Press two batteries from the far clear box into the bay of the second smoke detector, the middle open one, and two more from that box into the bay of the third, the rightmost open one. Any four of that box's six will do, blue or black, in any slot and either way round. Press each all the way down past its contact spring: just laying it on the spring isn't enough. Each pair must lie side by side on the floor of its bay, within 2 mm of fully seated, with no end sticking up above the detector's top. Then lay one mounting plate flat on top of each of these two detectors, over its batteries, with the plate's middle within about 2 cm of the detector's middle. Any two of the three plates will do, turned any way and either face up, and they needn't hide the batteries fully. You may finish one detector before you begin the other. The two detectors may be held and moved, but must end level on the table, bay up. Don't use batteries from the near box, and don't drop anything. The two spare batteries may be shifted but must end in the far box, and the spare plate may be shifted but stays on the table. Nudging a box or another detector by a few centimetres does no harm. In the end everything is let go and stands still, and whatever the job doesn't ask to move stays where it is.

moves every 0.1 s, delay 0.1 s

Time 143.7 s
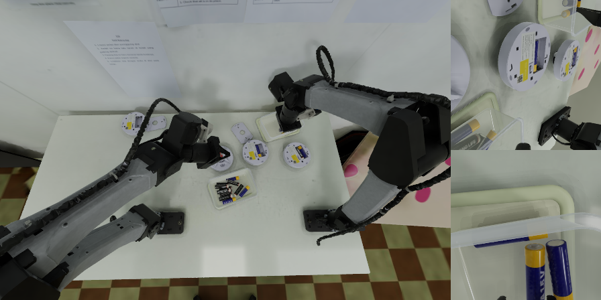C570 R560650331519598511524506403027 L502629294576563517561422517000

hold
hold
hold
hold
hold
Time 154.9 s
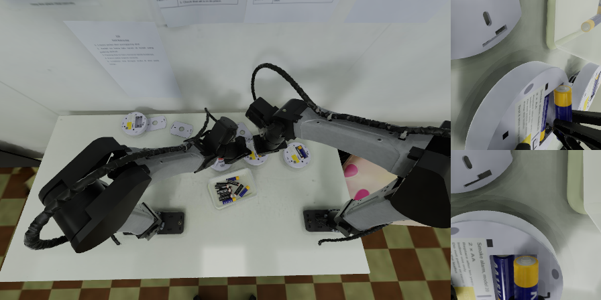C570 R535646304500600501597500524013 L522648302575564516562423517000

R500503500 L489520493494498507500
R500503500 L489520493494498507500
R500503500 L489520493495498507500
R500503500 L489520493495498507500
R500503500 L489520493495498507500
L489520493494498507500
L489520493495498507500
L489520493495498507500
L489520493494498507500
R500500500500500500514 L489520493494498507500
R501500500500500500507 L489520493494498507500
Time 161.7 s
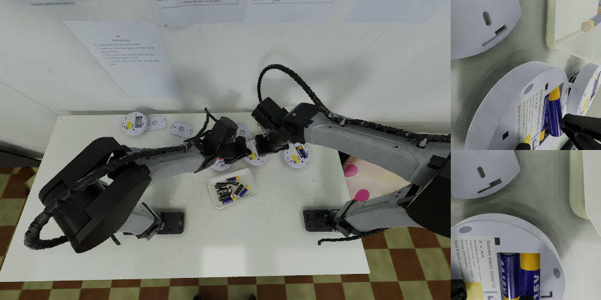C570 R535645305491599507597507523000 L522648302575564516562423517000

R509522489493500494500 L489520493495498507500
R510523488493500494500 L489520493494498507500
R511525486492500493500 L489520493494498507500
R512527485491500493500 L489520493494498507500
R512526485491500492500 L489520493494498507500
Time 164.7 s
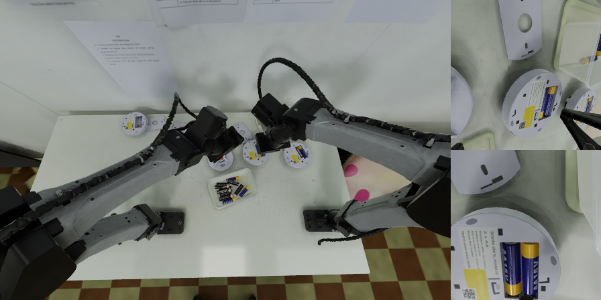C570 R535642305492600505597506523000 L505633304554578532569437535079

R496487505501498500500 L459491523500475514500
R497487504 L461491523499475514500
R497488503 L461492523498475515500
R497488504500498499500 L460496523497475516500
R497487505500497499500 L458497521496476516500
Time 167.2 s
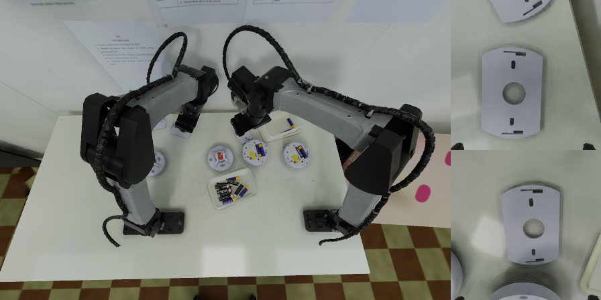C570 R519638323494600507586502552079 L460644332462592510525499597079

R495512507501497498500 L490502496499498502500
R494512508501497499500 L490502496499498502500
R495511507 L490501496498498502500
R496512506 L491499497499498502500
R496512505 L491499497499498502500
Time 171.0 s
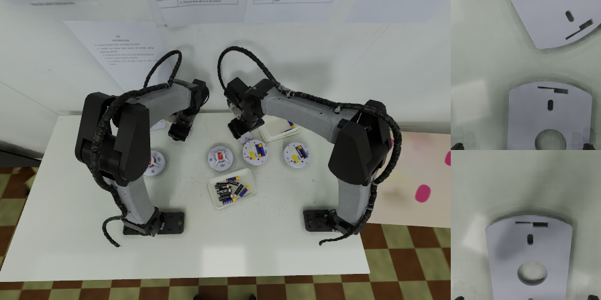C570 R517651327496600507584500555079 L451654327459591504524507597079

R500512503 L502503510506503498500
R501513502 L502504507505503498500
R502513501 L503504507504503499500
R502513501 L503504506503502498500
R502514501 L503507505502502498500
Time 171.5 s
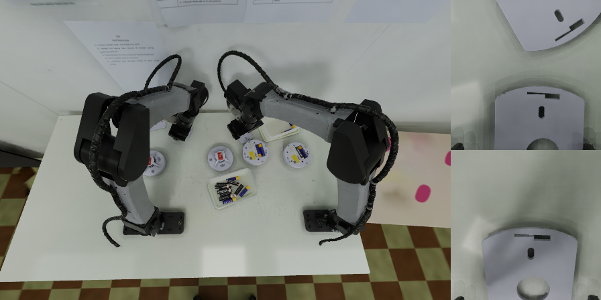C570 R517654327495600508584500555079 L451656328459591508526503596079

R502514501 L503509504502502498500
R502513501 L503510503
R502510501 L503508503
R502508501 L503508502
R502507501 L503508502
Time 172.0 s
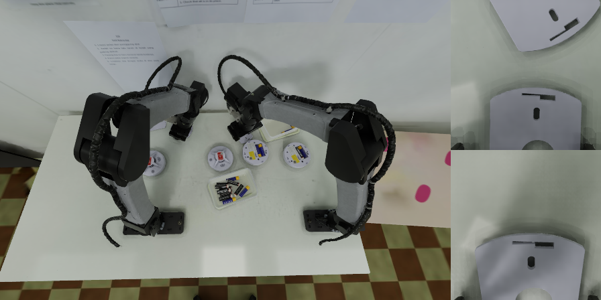C570 R517657327495600508584500555079 L451657329459591510526501596079

R502507501 L503508501
R502507501 L503508501
R502507501 L503507501
R502507501 L503508501
R502506501 L503508501
R502506501 L503507501
R501506501 L503507501
R502506501 L503507501
R502506501 L503508501
R501506501 L503507501
R501506501 L503507500
R502506501 L503507500
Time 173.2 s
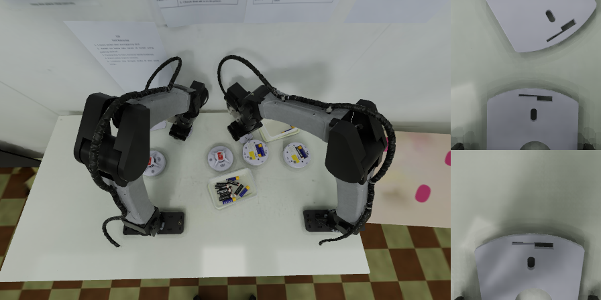C570 R517657327495600508584500555079 L451657330459591511527500596079

R501506501 L503507500
R502506501499500500475 L503507500499502498476
R502506501499500500475 L503507500499502498476
R502506499499500499487 L502507498498501499486
R502506498 L503507497
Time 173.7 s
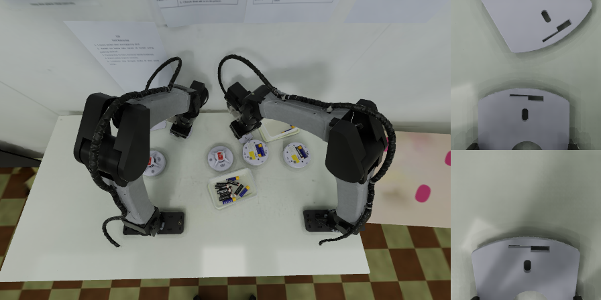C570 R517657328494599509584500555059 L451657330459591512527499596060

R502506498 L502507497
R502506498 L502507497
R502500498498500499506 L502507497498501498506
R502494498 L503507497
R502479498 L503507497
R501464498 L503507497
R500464500 L503507497
R501456499 L502502497
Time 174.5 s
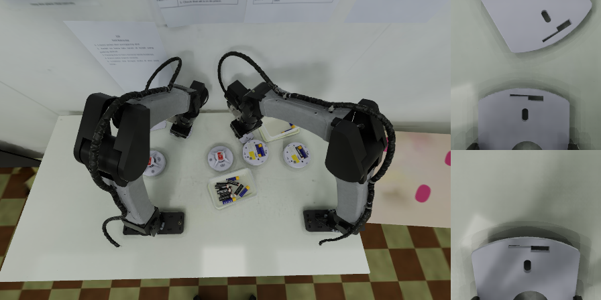C570 R517654328496600507584499555059 L451657330459591512527499596060

R505451495 L502497497
R506442494 L502493497
R515441488 L502481497
R526444482502501503500 L503469497
R533449477502501502500 L502460498
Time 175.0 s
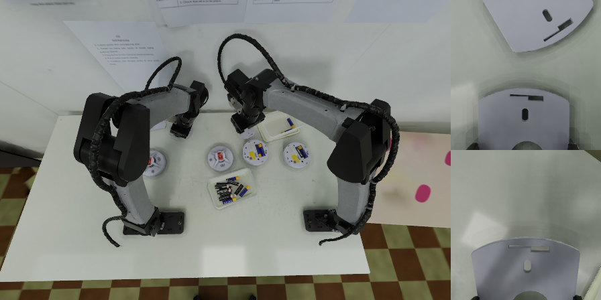C570 R519644327497600506584499555059 L451657329460591510527501596060

R537461474 L505448501501506499500
R536472474 L507441500502511499500
R537481473 L509439498502515499500
R535481476503500504500 L517449493502518499500
R533480479504500505500 L526460488501519500500
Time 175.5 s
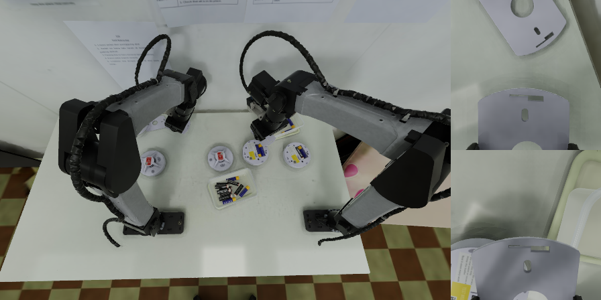C570 R536637316500600503585498553059 L452642329462591513535502594060

R532479480505500505500 L532470485500520500500
R531480480505499505500 L532478485500520500500
R531482479504499505500 L530483485501519499500
R531484478504499505500 L529486485502518499500
R532485477503499504500 L529488486502518498500
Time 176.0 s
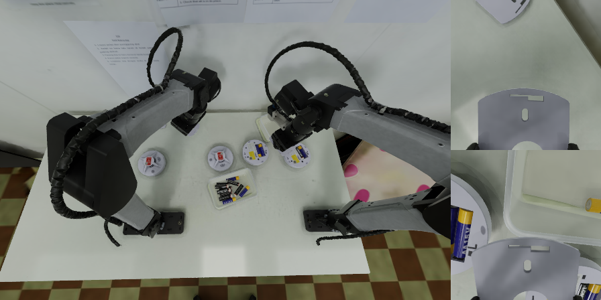C570 R552635307499600505585498552059 L463635324465592520557504582060

R532486476503499504500 L530488489503519498500
R532486476503499504500 L530488491504519497500
R533487475502498504500 L532488491504520497500
R533489474502498503500 L534488490504521497500
R526490476501497503500 L531488492504518497500
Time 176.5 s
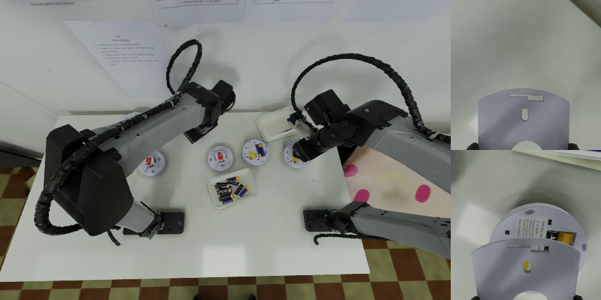C570 R567634299498600508586498550059 L473635317470592526575505566060

R524495476500497503500 L533488490504520496500
R522500477500497503500 L536488489504522496500
R516505481500497503500 L541488487504526496500
R508506486501497503500 L544487486504527495500
R500501494502497504500 L544488486504528495500
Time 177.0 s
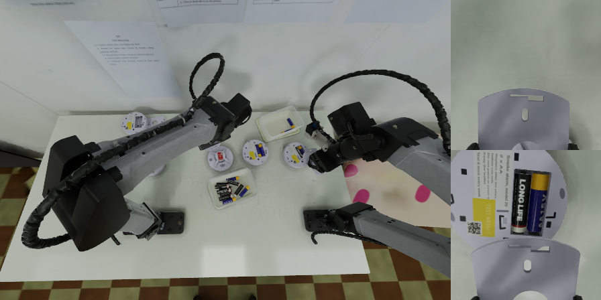C570 R578636291499600506587498550059 L485635311479592533590506543060

R496497499503498504500 L544488485504527495500
R495492501504499504500 L546487485503528495500
R495491501503499504500 L547487484503528495500
R495492499503499504500 L549487484503528495500
R495492499503499504500 L551487483503527495500
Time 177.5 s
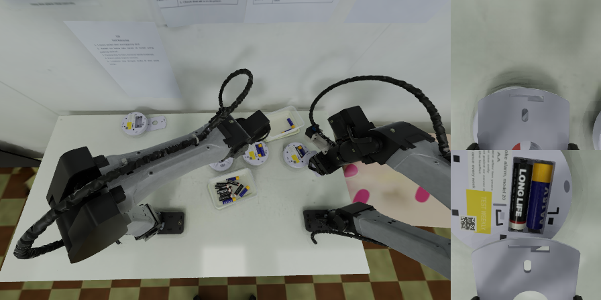C570 R579638291499600506586498552059 L499636303491593536599506509060

R495492499503499504500 L541487489503520494500
R495491499502499504500 L543487490503518494500
R495491498502500504500 L543489491503517495500
R495492498502500504500 L544490490503517495500
R496491498502500504500 L543493489502516495500
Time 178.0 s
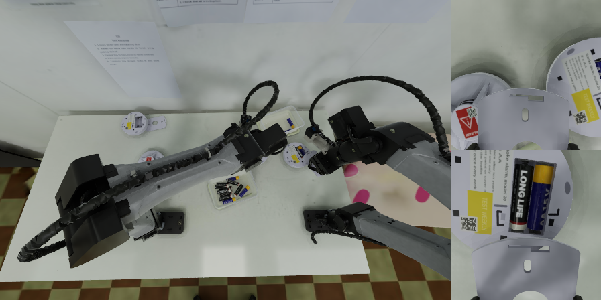C570 R579638291498600506585498552059 L511635297502593537599505484060

R496491498502500504500 L536494492502512495500
R496492498502500503500 L532494495502509495500
R495491498502500503500 L529494496502508494500
R495491498502500503500 L527493497502507494500
R495491498502500503500 L524491498502505494500
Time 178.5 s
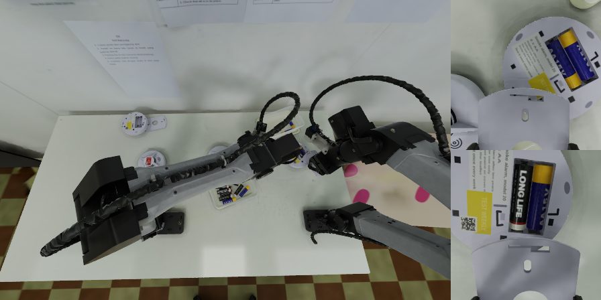C570 R579638291498600506585498552059 L518637293506593536596505471060

R496491498502500503500 L522493499502504494500
R496491498502500503500 L521495500502504494500
R496492499502500503500 L521497499502504495500
R496493499501500503500 L520500499502505495500
R496493498501500503500 L519499498502504495500
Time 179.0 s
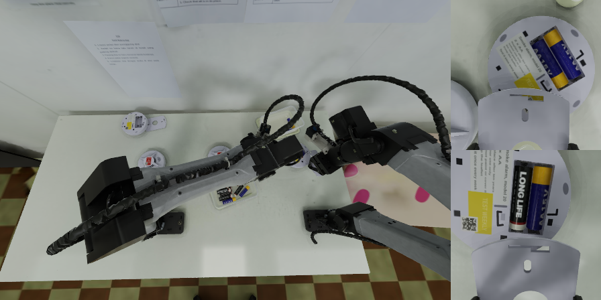C570 R579638291498600507585498552059 L521637293508593536595504468060

R496493498501500503500 L517497499502503495500
R496493498501500503500 L514496499502502496500
R496493498501500503500 L512497499502502496500
R496493498 L512497499501502496500
R496493498 L511497499501502496500
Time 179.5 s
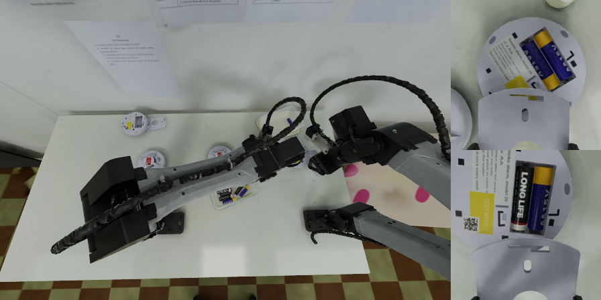C570 R579638291497600507585499552059 L523638292510593536594503466060

R496493499 L511496499501502497500
R497494499 L511496499501502497500
R498496500 L511496499501502497500
R498496501 L511496499501501497500
R498496501 L511496499501501497500
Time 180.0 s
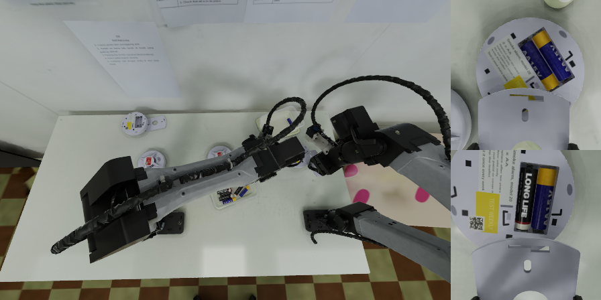C570 R578637290496600508585500552059 L523638292510593536594503466060

R498496501 L510496499501501497500
R499496501 L511495499501501496500
R499496501 L511495499502501496500
R499496501 L511495499502501496500
R498497502 L511495500502501496500
R498497502 L510495500501501497500
R499497502 L510495500501501497500
R499497502 L510495500501501497500
R499497502 L510495500501501497500
R499497502 L510495500501501497500
R499497502 L510495500501501496500
R499497502 L510495500502501496500
R499497502 L508495500501501497500
R499497502 L506495501
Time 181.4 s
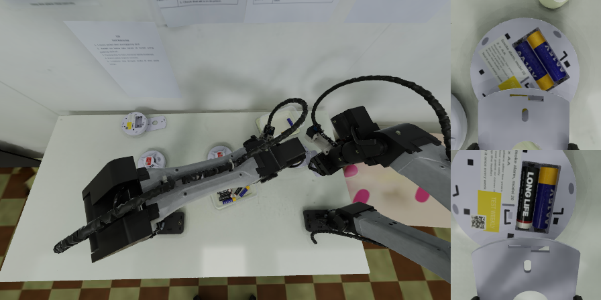C570 R578637290495600508585500552059 L524638292511593536594502465060

R499497502 L505496501
R499497502 L505496501
R500498502 L504496501
L504496501
L504496501
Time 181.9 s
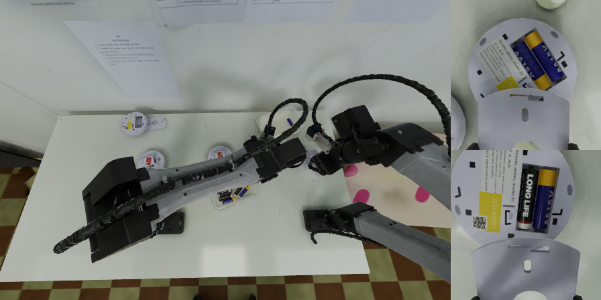C570 R578636290495600508585500552059 L524638292512593536594502465060

L504496501
L504496501
L504496501
L504497501
L503498501
L502499500
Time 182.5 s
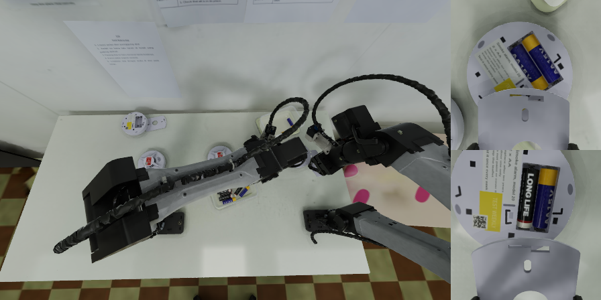C570 R578636290495600508585500552059 L525637292512592536594501465060

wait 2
R495503507 L503502508
R489506514 L505504516
R484509522500499500500 L507508525
R480512527 L507510530
R480514528502498500500 L505513532
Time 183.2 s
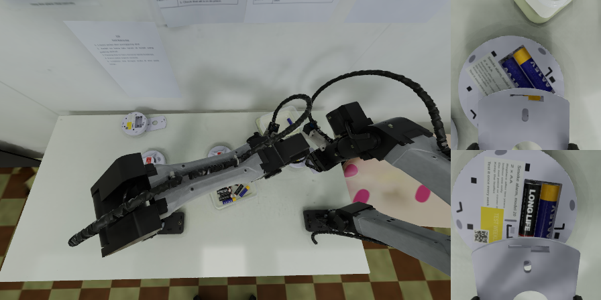C570 R576638294495600506585501552059 L528638296514592536593501464060

R481515528503499500500 L506514530
R485516521 L504515521
R490517516 L502515514
R494516510 L500513508
R497516506 L499513506
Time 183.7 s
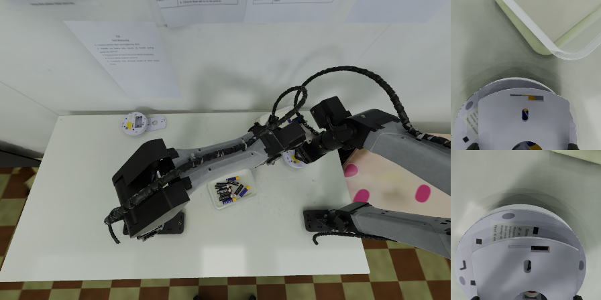C570 R570642301494600507584501553059 L530643304514592536593501464060

R499515501 L496512504
R500513498 L494512503
R501511496498499498514 L492511502499498502514
R501510496498499498511 L492511502499498502511
R501510496498499498506 L491511502499498502506
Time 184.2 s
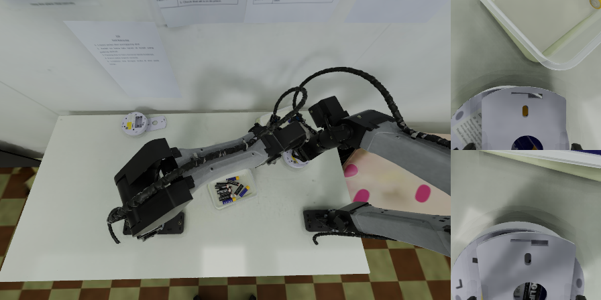C570 R569644303494599510585500553067 L532644305516591537593499463068

R501510496 L491511502499498502500
R501510496 L490511501499498503500
R501510495 L491510501499498503500
R501510495 L491510502499498503500
R501510495 L491510502499498503500
R501497495 L491497502499498503500
R501484495 L491484502499498502500
R504466490 L486466498499498502500
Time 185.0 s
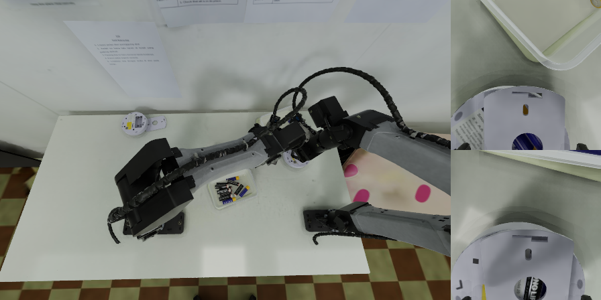C570 R569644303494599509585500553070 L532644305515592537593499463071

R506451486 L482451495
R510452476 L472450488
R514462467 L467451484
R514480467496499497500 L469466485
R511491474495499497500 L474483488499498502500
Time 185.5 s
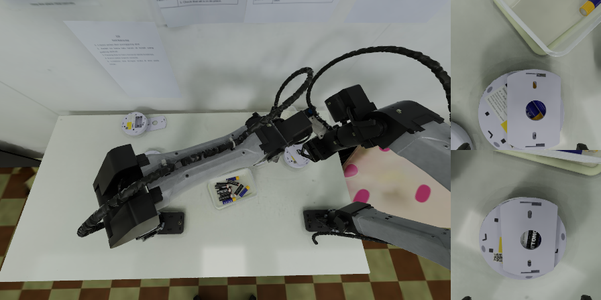C570 R571628299493599512585500553070 L528629303516591538593499463071

R507495483496499497500 L477497490498498504500
R506496487498500498500 L479501492498498504500
R505495491 L482498493499497503500
R504496494 L485495495
R503498496 L488493497
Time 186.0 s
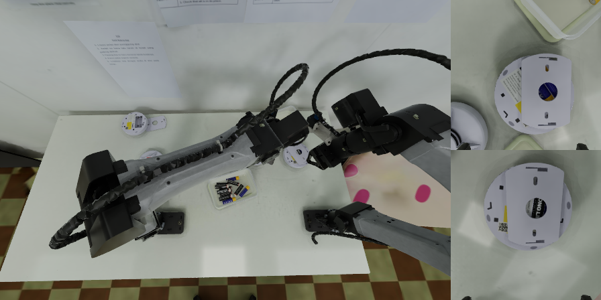C570 R573626293494599508585501553070 L523627300514592536593500463071

R502499497 L489494498
R502499497 L489495498
R502499498 L490494498
R502499498 L490494498
R502499498 L490494498
R502499498 L490494498
R502499498 L490494498
R502499498 L491495499
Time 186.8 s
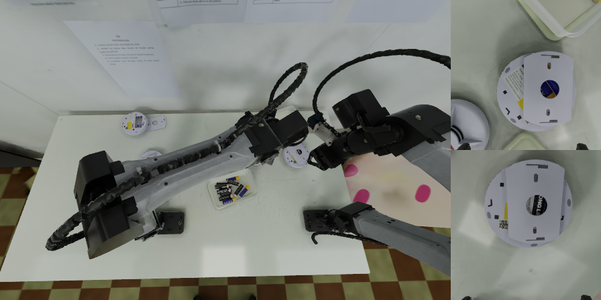C570 R573625292494600508585501553070 L523626300514592536593500464071

R502499498 L492498499
R501499499 L492499499
L492499499
L492499499
L492499499
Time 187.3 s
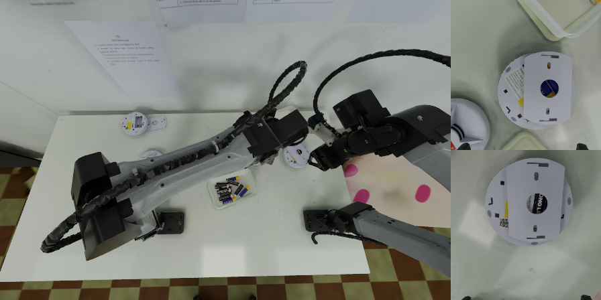C570 R573625292494600508585501553070 L522625300514592536593500464071

L492499499
L493498500
L496498501
L498499501
hold
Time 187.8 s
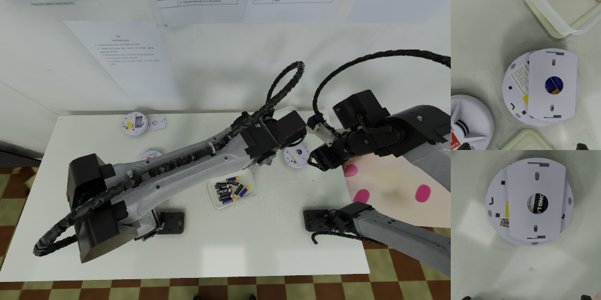C570 R573625292494600508584501554070 L521625299513592537594501465071

hold
hold
hold
hold
hold
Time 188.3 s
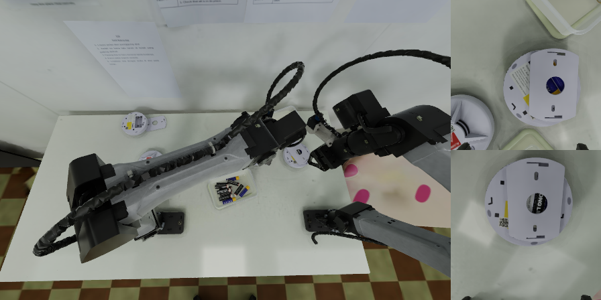C570 R573625292495600508584500554070 L521625299513592537594501465071

hold
hold
hold
hold
hold
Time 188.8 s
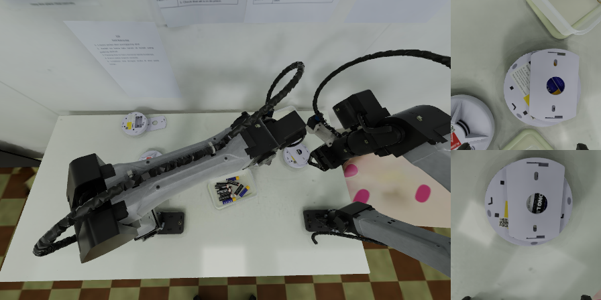C570 R573625292495600508584500554070 L521625299513592537594501465071

hold
hold
hold
hold
hold
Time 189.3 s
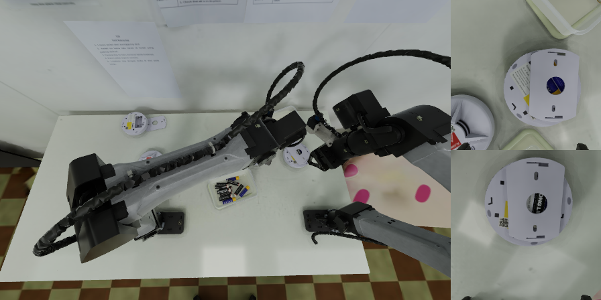C570 R573625292495600508584500554070 L521625299513592537594501465071

done
